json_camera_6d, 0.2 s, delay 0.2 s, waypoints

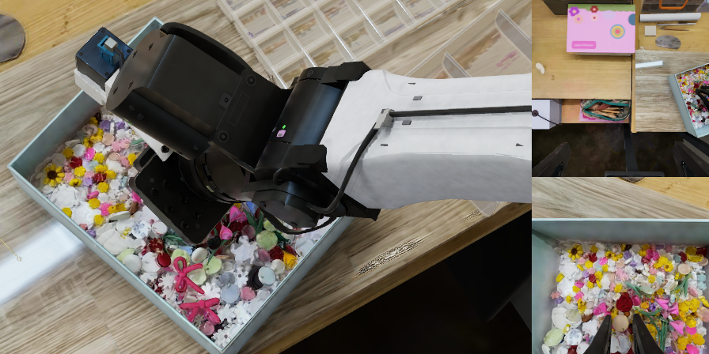R -76 -8 857, -44 4 90, 61 -72 33, 21. L -282 86 532, -24 -9 97, 86 -49 16, 95. Camera 844, 0 -31 -95
{"right": {"position": [-0.076, -0.008, 0.857], "rotation": [-0.657, -0.695, -0.293, 0.611, -0.718, 0.333], "gripper": 0.021}, "left": {"position": [-0.282, 0.086, 0.532], "rotation": [-0.456, -0.868, -0.196, 0.858, -0.487, 0.165], "gripper": 0.095}}

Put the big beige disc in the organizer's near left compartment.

{"right": {"position": [-0.078, -0.009, 0.854], "rotation": [-0.657, -0.694, -0.294, 0.610, -0.719, 0.333], "gripper": 0.021}, "left": {"position": [-0.282, 0.086, 0.532], "rotation": [-0.456, -0.868, -0.196, 0.858, -0.487, 0.165], "gripper": 0.095}}
